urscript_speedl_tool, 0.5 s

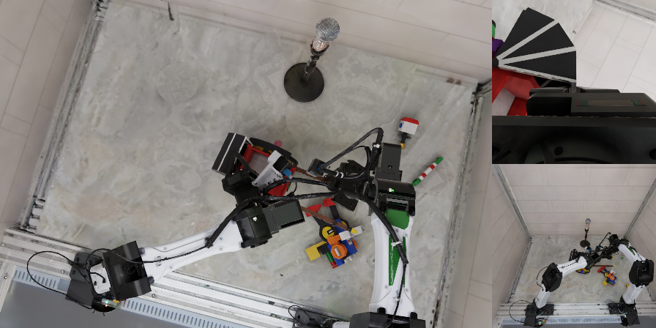R 200 984 88, -45 87 21, -42 0 -91, 10. L -23 925 140, -27 35 90, -45 -87 21, 4. Camera 1139, 0 99 13, 100 0 0

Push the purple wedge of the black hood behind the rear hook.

speedl(in_tool([0.000, 0.000, 0.000, 0.00, 0.00, 0.00]), a=5) # right
rq_move(255) # right
speedl(in_tool([-0.002, 0.004, -0.005, -0.03, -0.01, 0.01]), a=5) # left
rq_move(202) # left
